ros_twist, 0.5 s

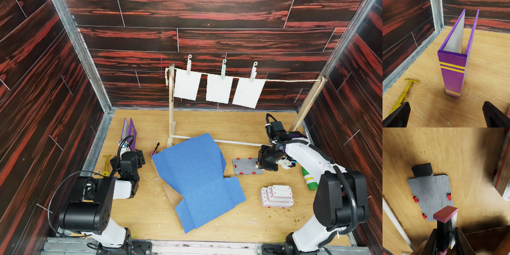R 333 -239 98, 13 15 -98, -98 14 -11, 24. L 376 367 87, 82 41 -41, 42 -91 -7, 91. Camera -101 53 893, 63 2 -78, 3 -100 0

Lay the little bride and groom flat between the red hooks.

right_twist: {linear: {x: 0.058, y: 0.045, z: -0.031}, angular: {x: -0.51, y: 0.20, z: 0.25}}
right_gripper: {position: 0.020}
left_twist: {linear: {x: 0.000, y: 0.000, z: 0.000}, angular: {x: 0.00, y: 0.00, z: 0.00}}
left_gripper: {position: 0.091}
